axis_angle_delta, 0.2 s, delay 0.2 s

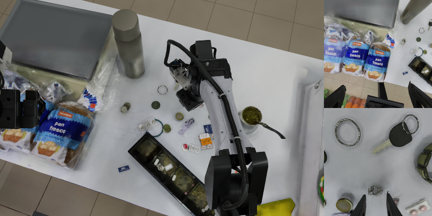R 488 10 26, 10 16 -98, 81 -59 -2, 28. L 254 323 309, 42 9 -90, 25 -97 2, 92. Camera 153 -4 782, 35 11 -93, 30 -96 0

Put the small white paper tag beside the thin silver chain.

right position: -2.6 -0.1 5.4; rotation: -0.29 -0.12 0.95 8.4; gripper: 2.7
left position: 0.0 0.0 0.0; rotation: 0.41 -0.34 -0.84 0.1
